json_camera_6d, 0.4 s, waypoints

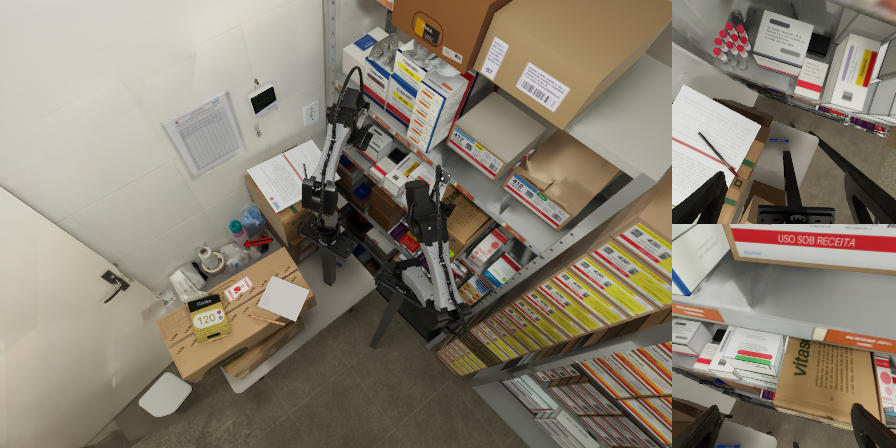R 307 -89 1223, 47 -42 78, 83 51 -23, 93. L 65 -287 1371, 22 9 97, 87 42 -24, 86. Camera 1407, 0 -44 -90
{"right": {"position": [0.307, -0.089, 1.223], "rotation": [0.301, -0.750, -0.589, 0.828, 0.512, -0.229], "gripper": 0.093}, "left": {"position": [0.065, -0.287, 1.371], "rotation": [0.433, -0.901, -0.010, 0.875, 0.423, -0.236], "gripper": 0.086}}

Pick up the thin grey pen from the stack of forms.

{"right": {"position": [0.307, -0.089, 1.223], "rotation": [0.301, -0.750, -0.589, 0.828, 0.512, -0.229], "gripper": 0.093}, "left": {"position": [0.024, -0.275, 1.415], "rotation": [0.305, -0.952, 0.008, 0.940, 0.300, -0.165], "gripper": 0.077}}
